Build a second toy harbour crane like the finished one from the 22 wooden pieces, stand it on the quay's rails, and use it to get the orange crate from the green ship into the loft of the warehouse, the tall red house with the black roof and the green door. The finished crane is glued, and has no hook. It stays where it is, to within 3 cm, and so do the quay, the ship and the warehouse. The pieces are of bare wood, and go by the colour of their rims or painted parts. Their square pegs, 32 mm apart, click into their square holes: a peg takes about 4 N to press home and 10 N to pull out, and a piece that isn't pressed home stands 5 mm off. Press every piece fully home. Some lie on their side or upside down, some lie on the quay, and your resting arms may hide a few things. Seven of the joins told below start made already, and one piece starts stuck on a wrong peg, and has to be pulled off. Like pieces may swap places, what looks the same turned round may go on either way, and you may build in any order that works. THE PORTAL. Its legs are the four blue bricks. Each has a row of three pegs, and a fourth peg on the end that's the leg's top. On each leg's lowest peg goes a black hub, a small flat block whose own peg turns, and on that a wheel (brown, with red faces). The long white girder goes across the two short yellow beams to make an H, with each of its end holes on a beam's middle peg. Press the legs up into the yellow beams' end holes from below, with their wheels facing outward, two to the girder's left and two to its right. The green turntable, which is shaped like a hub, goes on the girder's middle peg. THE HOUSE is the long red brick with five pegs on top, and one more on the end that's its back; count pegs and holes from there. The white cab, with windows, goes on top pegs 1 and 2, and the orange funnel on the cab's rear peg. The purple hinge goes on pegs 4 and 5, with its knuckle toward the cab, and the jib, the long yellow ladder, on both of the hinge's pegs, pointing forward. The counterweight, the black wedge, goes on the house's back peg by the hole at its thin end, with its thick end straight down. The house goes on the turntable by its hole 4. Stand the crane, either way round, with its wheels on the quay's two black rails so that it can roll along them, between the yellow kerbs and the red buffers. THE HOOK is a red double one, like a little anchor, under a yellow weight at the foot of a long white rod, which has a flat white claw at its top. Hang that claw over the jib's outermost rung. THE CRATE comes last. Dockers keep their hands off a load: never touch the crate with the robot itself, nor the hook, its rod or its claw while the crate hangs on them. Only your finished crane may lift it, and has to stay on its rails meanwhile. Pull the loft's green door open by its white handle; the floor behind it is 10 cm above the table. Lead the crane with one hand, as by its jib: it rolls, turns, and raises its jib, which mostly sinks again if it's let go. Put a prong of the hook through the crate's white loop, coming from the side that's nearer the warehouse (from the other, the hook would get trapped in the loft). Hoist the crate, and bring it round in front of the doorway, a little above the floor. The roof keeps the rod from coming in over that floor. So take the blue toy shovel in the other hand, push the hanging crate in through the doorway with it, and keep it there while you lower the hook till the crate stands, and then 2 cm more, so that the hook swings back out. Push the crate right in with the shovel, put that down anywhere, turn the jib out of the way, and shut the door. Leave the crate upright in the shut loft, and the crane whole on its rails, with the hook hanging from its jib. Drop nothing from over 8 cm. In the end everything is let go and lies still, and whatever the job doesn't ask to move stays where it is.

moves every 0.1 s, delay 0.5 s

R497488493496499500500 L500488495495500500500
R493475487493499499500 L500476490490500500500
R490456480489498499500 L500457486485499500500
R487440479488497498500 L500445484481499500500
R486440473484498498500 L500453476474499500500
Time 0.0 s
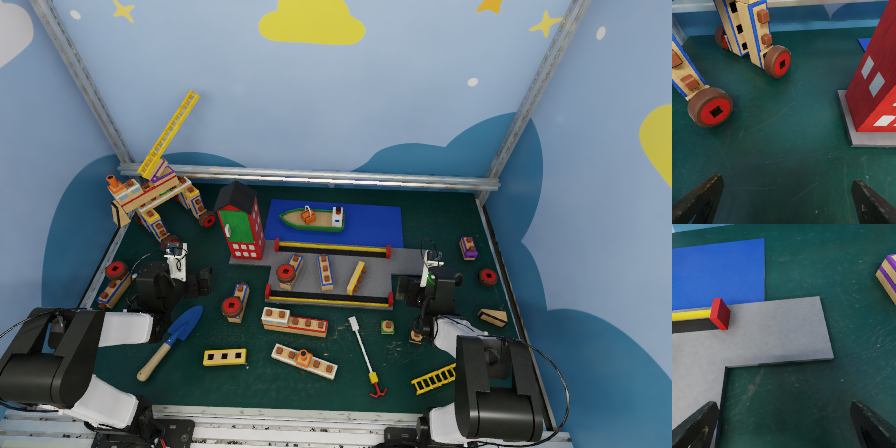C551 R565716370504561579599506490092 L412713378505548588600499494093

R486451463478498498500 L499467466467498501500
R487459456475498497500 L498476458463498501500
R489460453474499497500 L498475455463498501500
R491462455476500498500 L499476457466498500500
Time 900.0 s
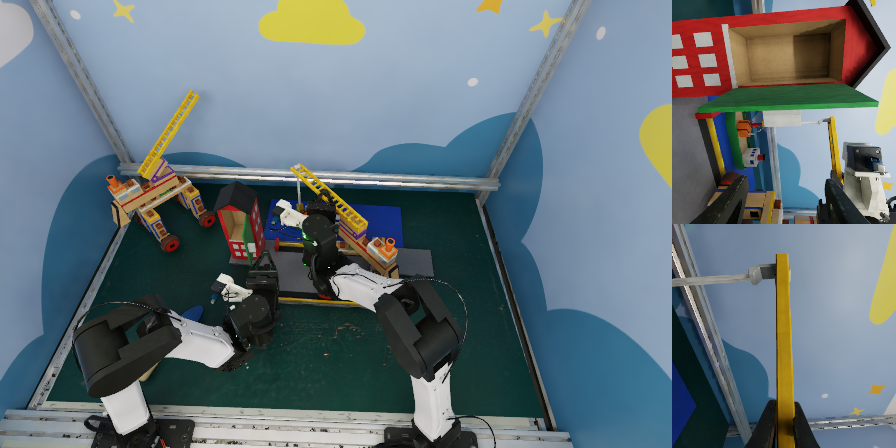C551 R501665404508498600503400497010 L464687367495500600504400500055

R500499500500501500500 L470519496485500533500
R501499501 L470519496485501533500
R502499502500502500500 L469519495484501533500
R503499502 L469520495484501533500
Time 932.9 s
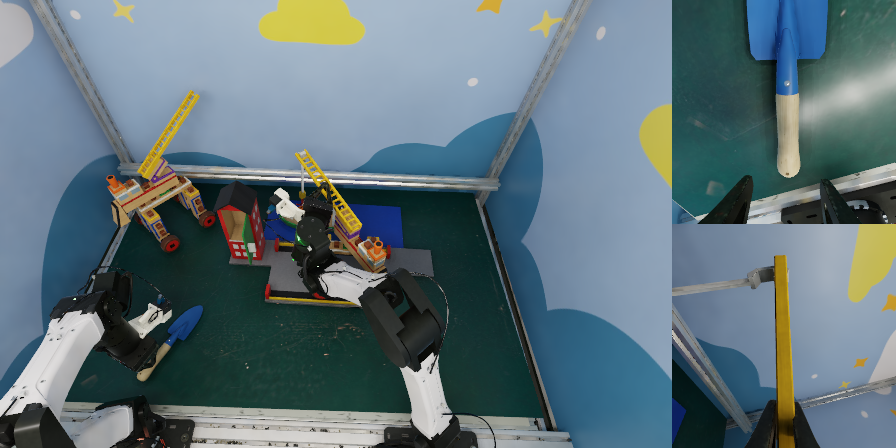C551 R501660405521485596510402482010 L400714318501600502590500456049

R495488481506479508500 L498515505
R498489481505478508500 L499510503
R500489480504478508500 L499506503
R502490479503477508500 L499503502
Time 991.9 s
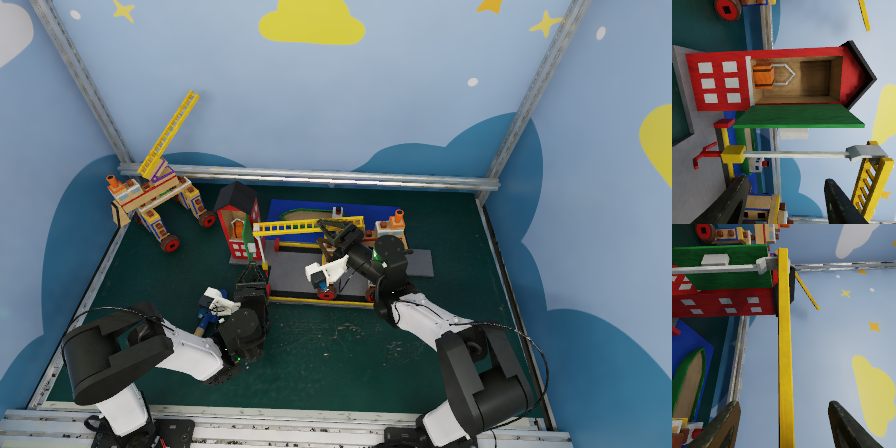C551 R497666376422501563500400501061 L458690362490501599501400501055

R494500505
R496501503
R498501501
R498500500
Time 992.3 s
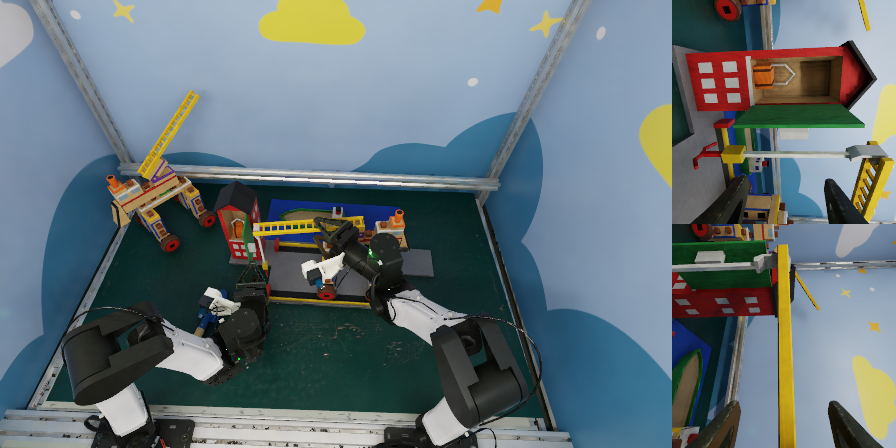C551 R496666377423501563500400501061 L458690362490501599501400501055

R498500500
R498500500
R498500500
R498500500
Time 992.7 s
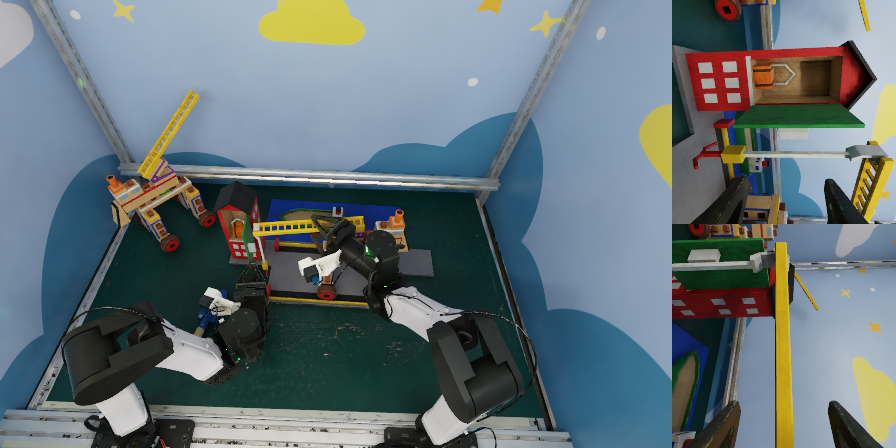C551 R494666379423500564500400500061 L458690362490501599501400501055

R498500500
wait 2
R500501501501500500495
R500501501501500500495
R500501500500500500494
R500501500500500500494
R500500500500500500494
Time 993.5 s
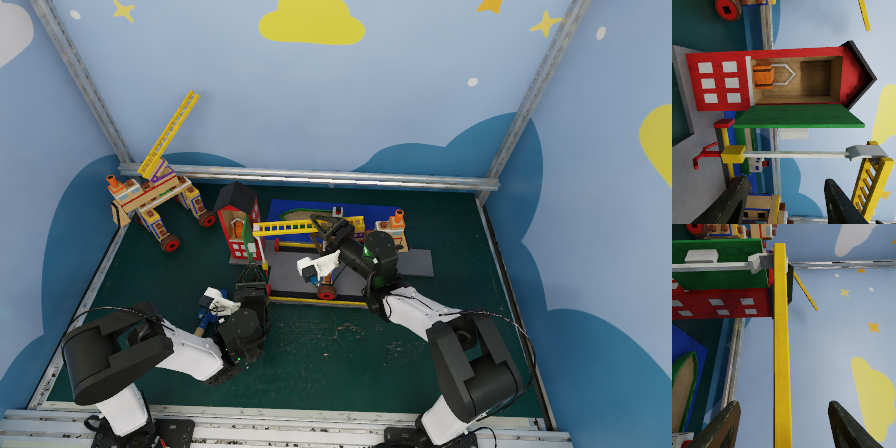C551 R493666379423500564500400500061 L458690362490501599501400501055

R500500500500500500494
R500500499500500500494
R500500500500500500494
R500500500500500500494
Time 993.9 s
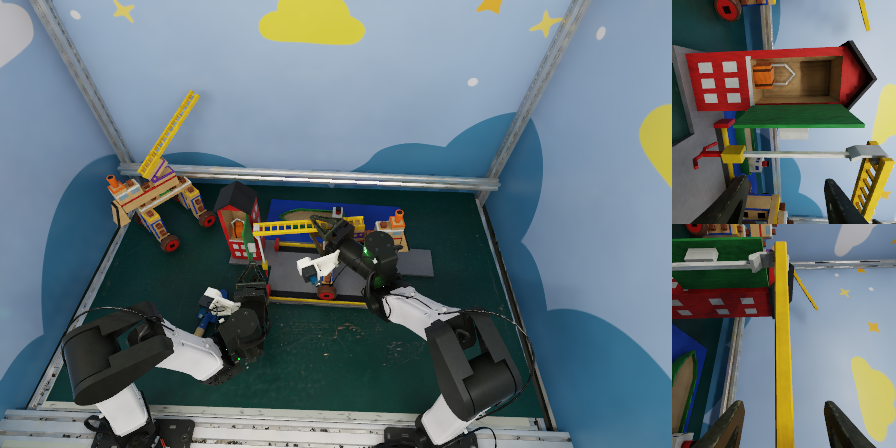C551 R493666379423499564501400500056 L458690362490501599501400501055

R500500500500500500494
R500500499500500500494
R500500500500500500494
R500500499500500500494
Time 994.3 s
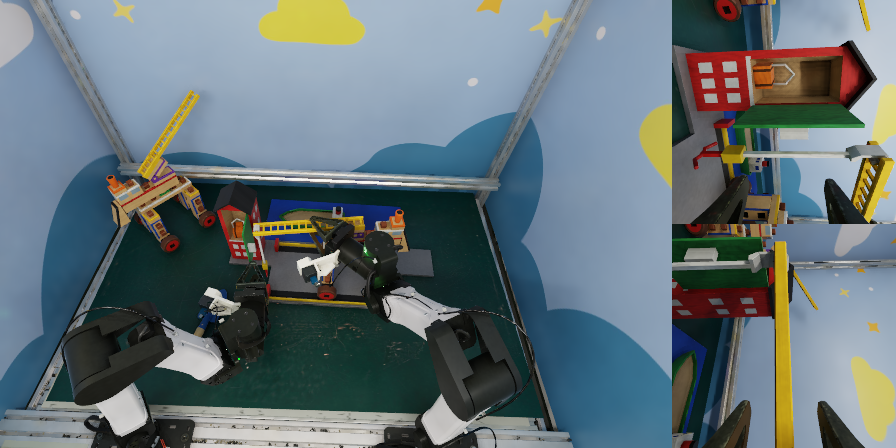C551 R493666379423499564501400499045 L458690362490501599501400501055

R500500499500500500494
R500500499500500500494
R500500499500500500494
R500500499500500500494
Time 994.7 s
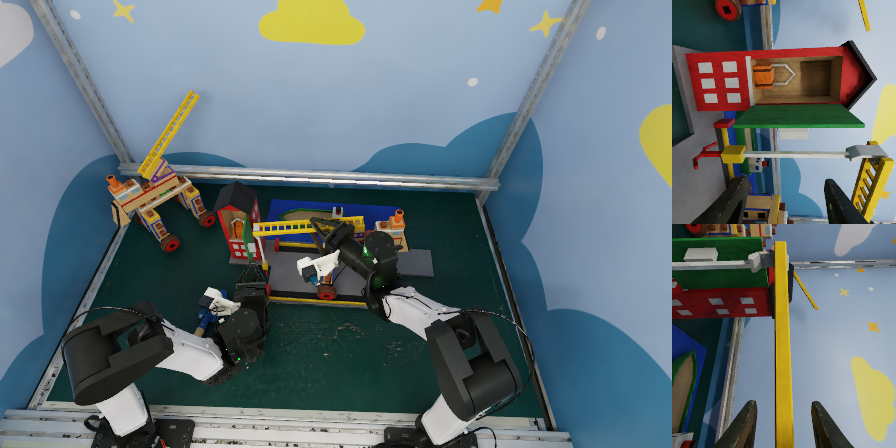C551 R493666379423499564501400499037 L458690362490501599501400501055

R500500499500500500494
R500500500500500500494
R500501500500500500494
R500500500500500500494
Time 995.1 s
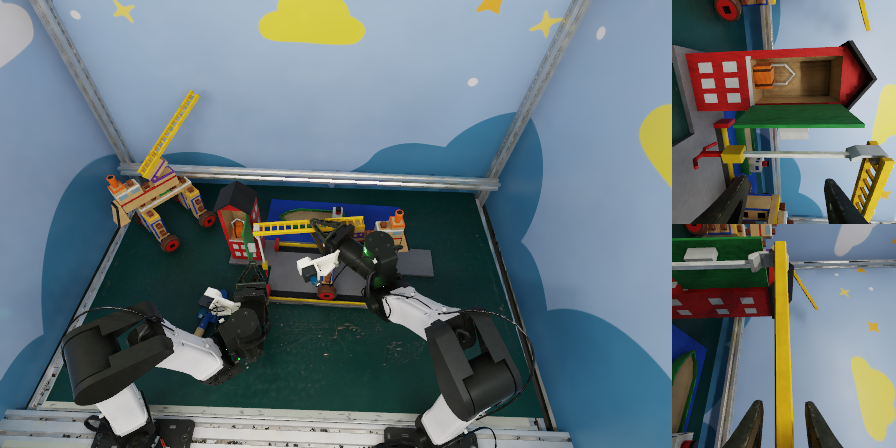C551 R493666379423499564501400499028 L458690362490501599501400501055

R500500500500500500494
R500501500500500500494
R500501500500500500495
R500501499500500500495
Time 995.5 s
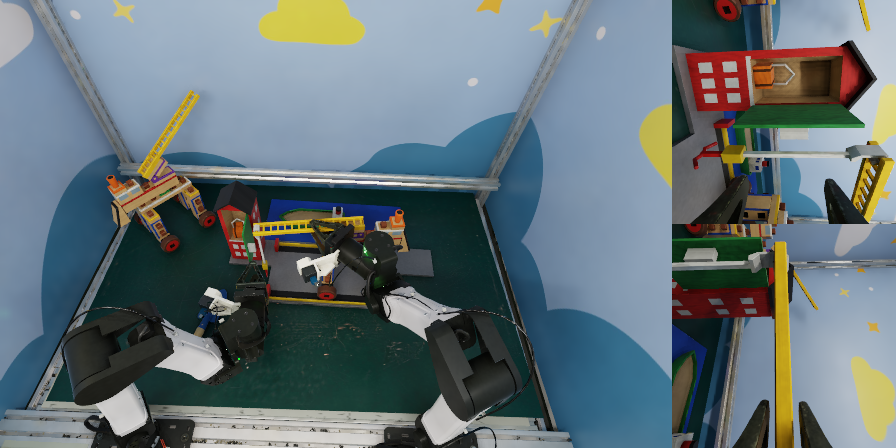C551 R493666379423499564501400499019 L458690362490501599501400501055

R500501499500500500495
R500501499500500500495
R500501499500500500495
R500501499500499500507
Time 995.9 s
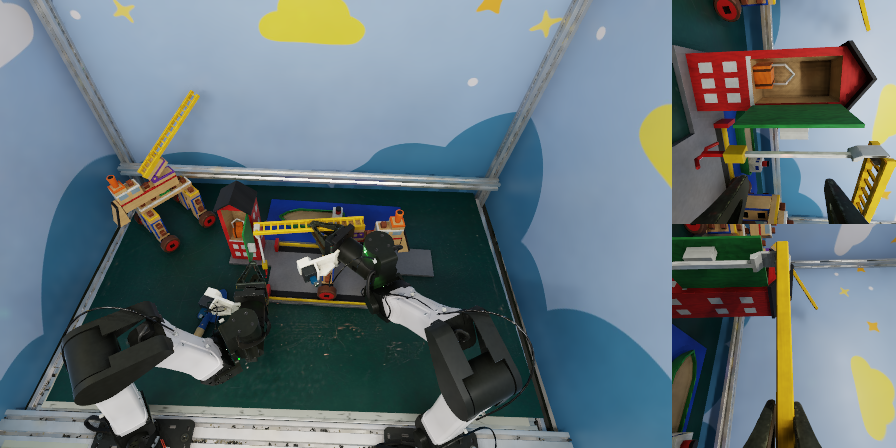C551 R493666379424499565501400499011 L458690362490501599501400501055

hold
hold
hold
hold
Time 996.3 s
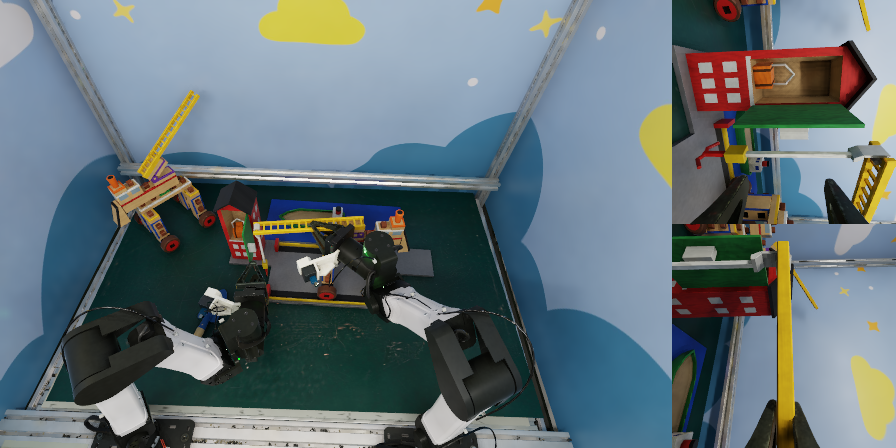C551 R493666379424499565501400499010 L458690362490501599501400501055

R500500500
R501499500500501501500
R501499501
R501498502500502503500
R501497502500502504500
R502496503499503504500
R502496503500504504500
R502496504500505505500
R502495505500506505500
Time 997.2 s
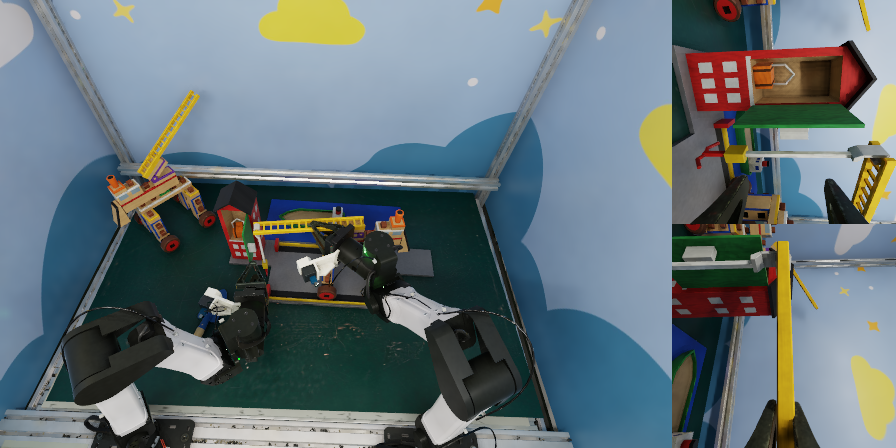C551 R493666379424499565501400499010 L458690362490501599501400501055

R503496506500507505500
R503496507500508504500
R503497508500509504500
R503497509500510503500
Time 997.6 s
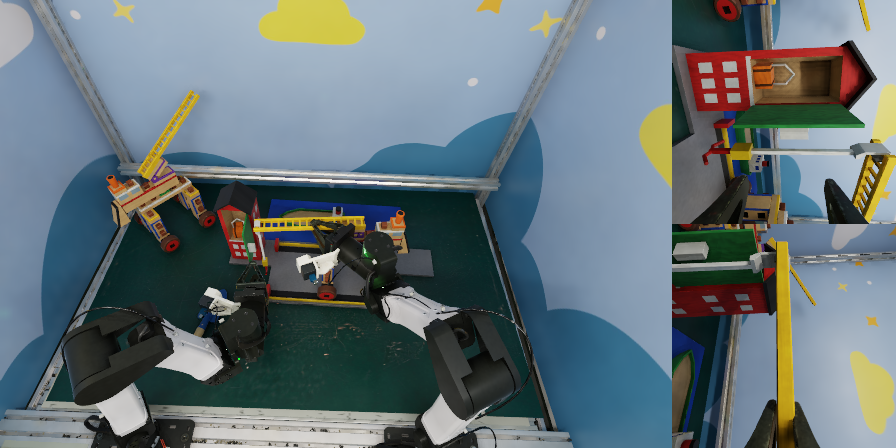C551 R494665380425497567504400500010 L458690362490501599501400501055

R503497510500511503500
R503497511499512503500
R504497512499513502500
R504497514499514502500
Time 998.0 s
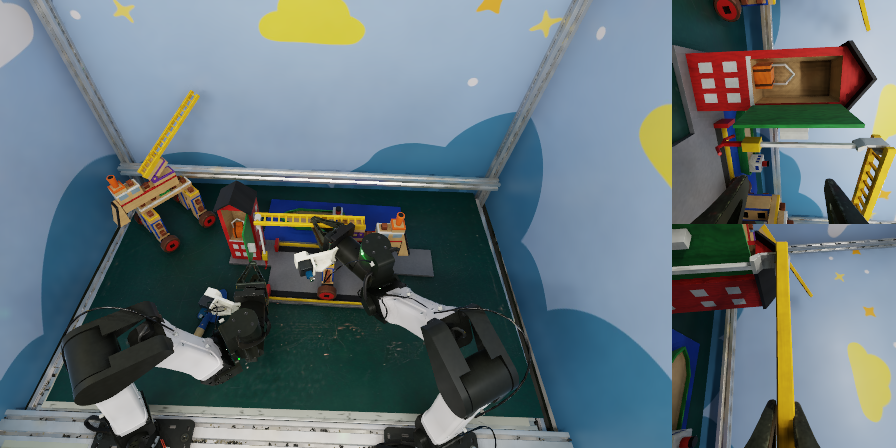C551 R494664381429495570507400500010 L458690362490501599501400501055

R504497515499514502500
R504498516499515501500
R504499516499515500500
R505500516499516499500
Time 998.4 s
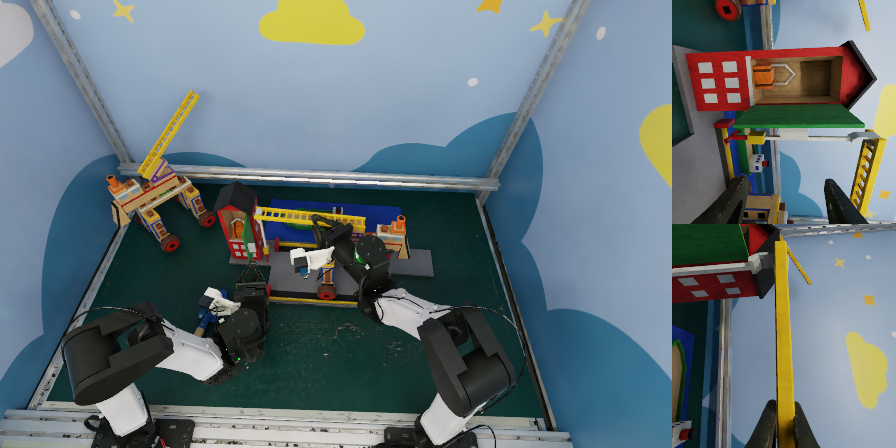C551 R494664383436494577508400498010 L458690362490501599501400501055

R505501516499516498500
R505501516499516498500
R506502515499515497500
R506503515498515496500
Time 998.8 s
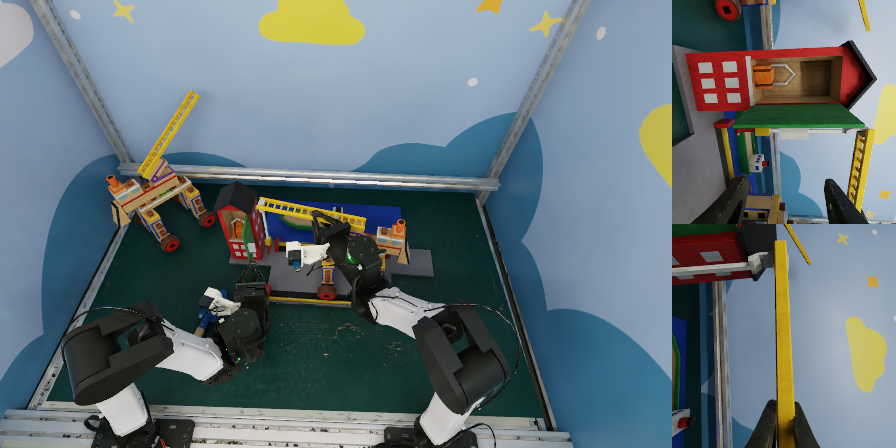C551 R495664386446493584509400498010 L458690362490501599501400501055

R506503514498514496500
R505504513498514495500
R506504512498512495500
R505504511498511495500
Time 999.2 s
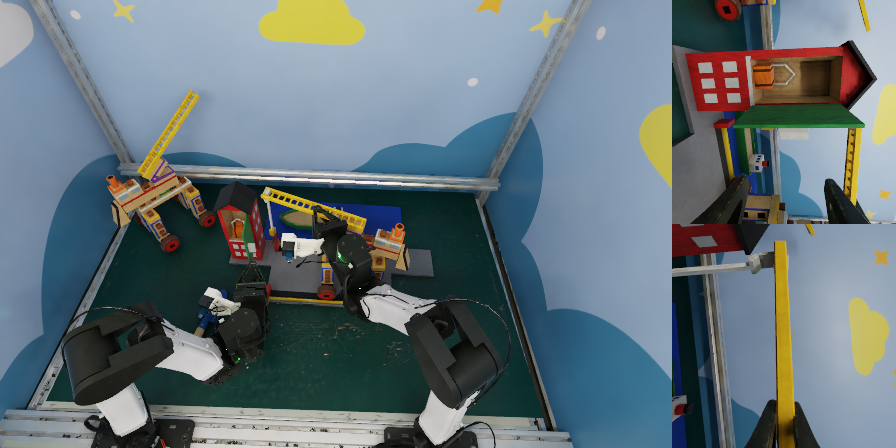C551 R496664390459493591509400497010 L458690362490501599501400501055

R505503509498509496500
R504503508498508496500
R504503507498507496500
R502503506498506496500
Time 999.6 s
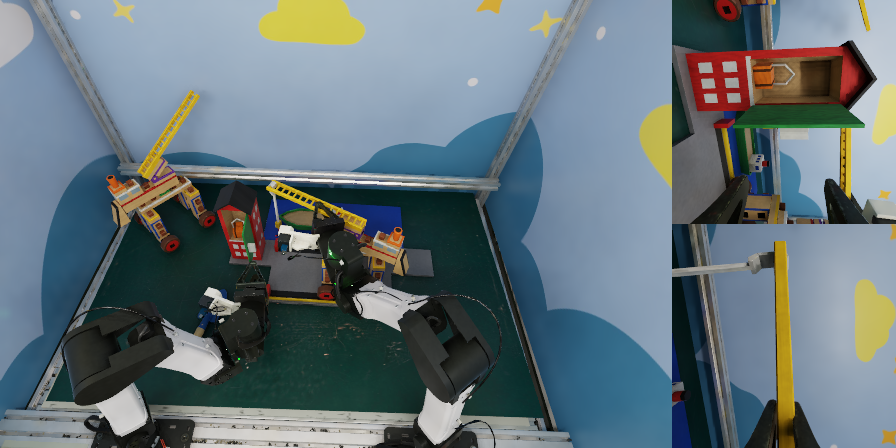C551 R497664393471495596507400497010 L458690362490501599501400501055

R502502505498504496500
R502502504498503497500
R501502503498502497500
R501501503499502497500
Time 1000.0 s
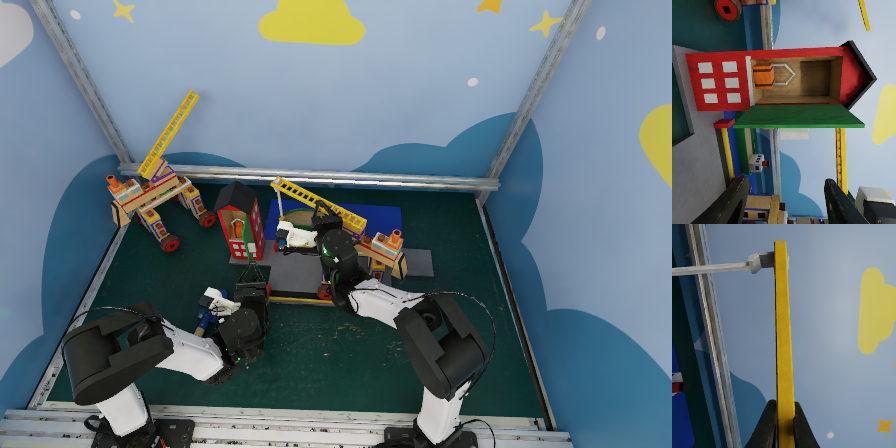C551 R498665395478496598505400497010 L458690362490501599501400501055

R501501503499502497500
R501501503499502497500
R501501503499502497500
R501501503499502497500
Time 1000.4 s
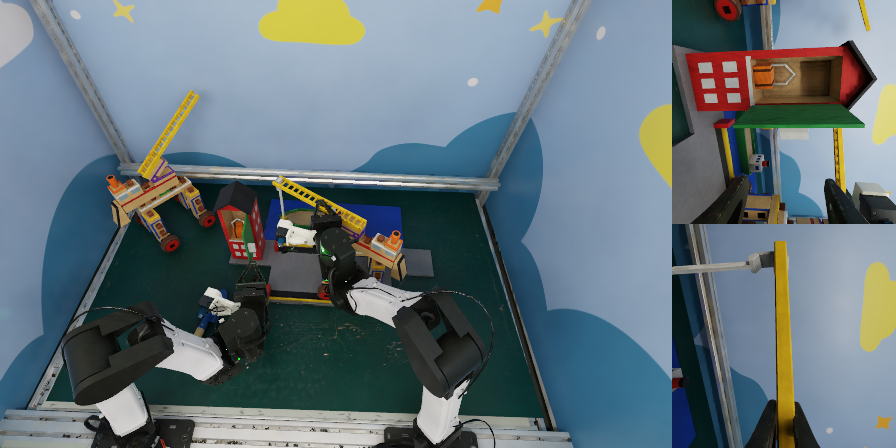C551 R498665396481497598504400498010 L458690362490501599501400501055

R501501503499502498500
R501500502
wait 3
R500500501500500499540 L500500505
R500500501500500499540 L499499511
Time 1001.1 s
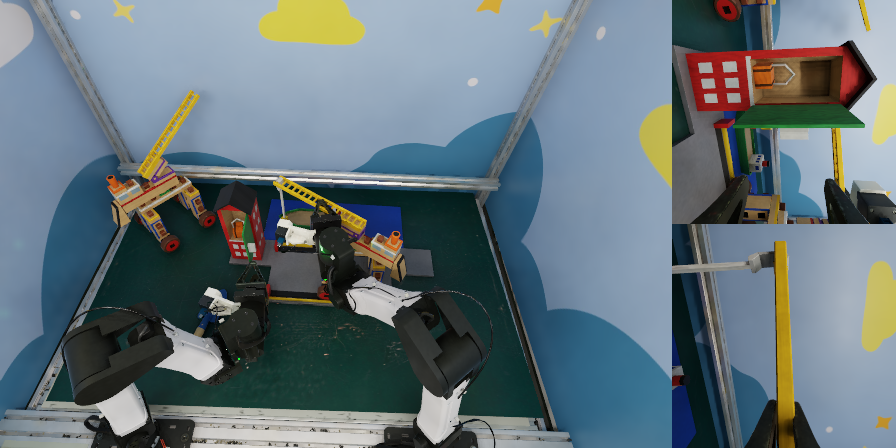C551 R498666396482498598503400499010 L458690362490501599501400501055

R500500501500500499536 L500498515500500499500
R500501500500500499515 L501497517
R500501500499500500508 L503497516500502498500
L503498516500503498500
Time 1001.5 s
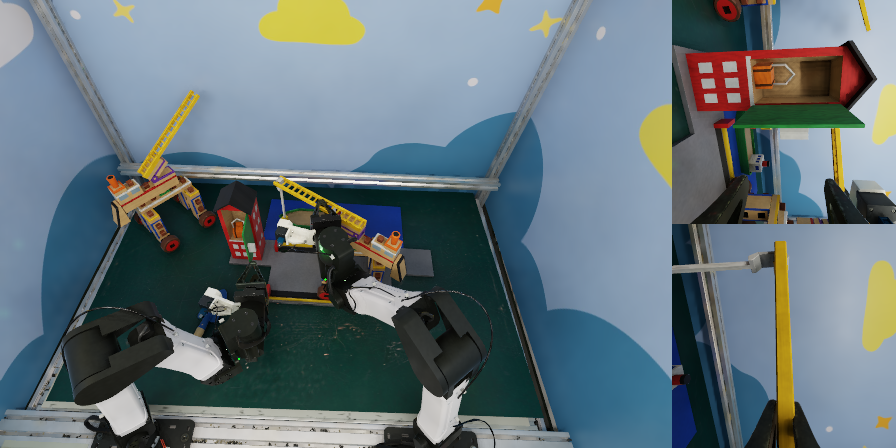C551 R498666396483498598502400499018 L458690362490501599501400501055

L503499516500503498500
L503499516501503498500
L503499515501503499500
L503499513
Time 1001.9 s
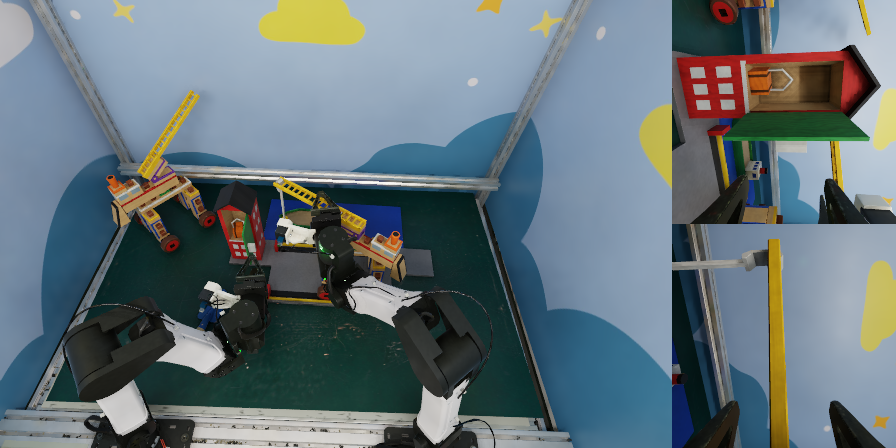C551 R498665396483498599501400498063 L457689367488501599501400501055

L503498511
L504497510
L503498510
L503498510
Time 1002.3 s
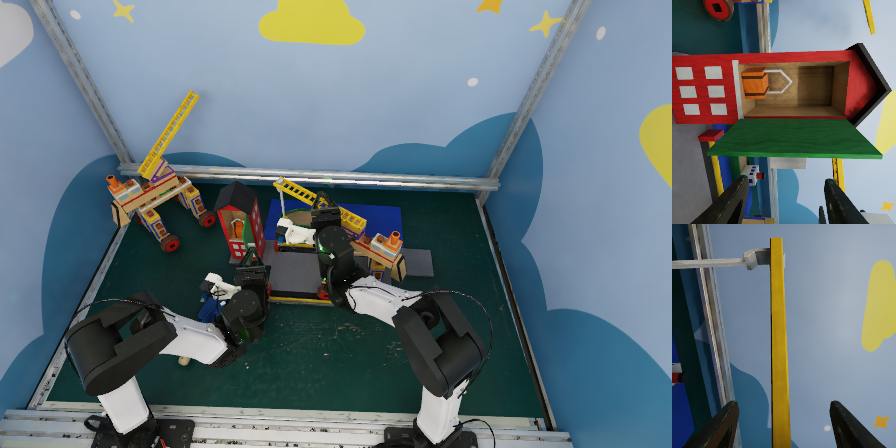C551 R498666396483499599501400499064 L457689372488501599500400501055

L502499508
L502499505
L503499503
L503498502
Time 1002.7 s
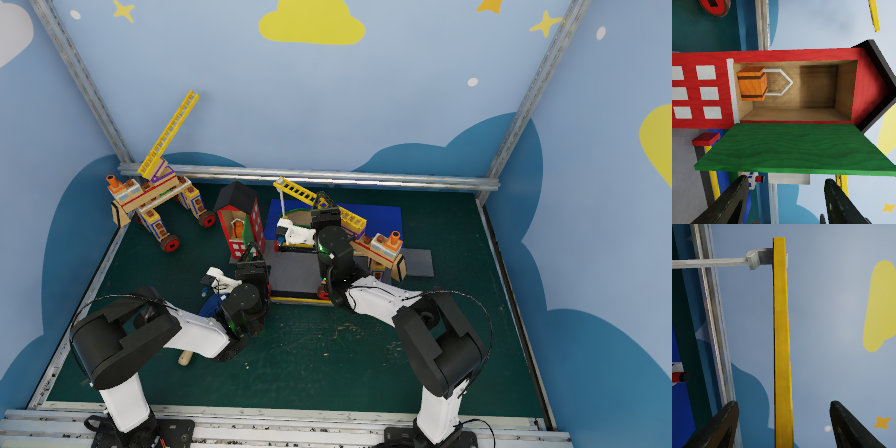C551 R498666396483499599501400499064 L457689375489501599500400501055

L502498502
L502498501
L502498501
L502498501
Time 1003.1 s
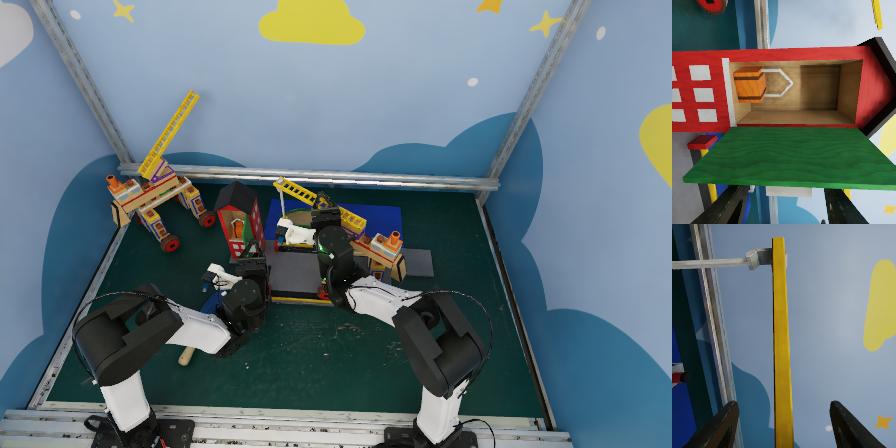C551 R498666396483499599501400499064 L457689377490501599500400501055

L502498501
L502498501
L502498501
L502498501
L501498501
L501498500
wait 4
